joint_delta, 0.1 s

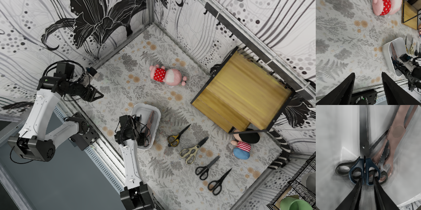R joints 64 127 100 -69 6 20, 187 46 43, 4 -14 -99, 70 -70 13, 28. L joints 40 63 51 -69 33 23, 198 354 163, 45 -32 -83, 14 -90 42, 58. Camera 272 -18 997, 13 14 -98, 74 -68 0

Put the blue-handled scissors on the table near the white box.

R503500506510495499501 L500500500500500500501
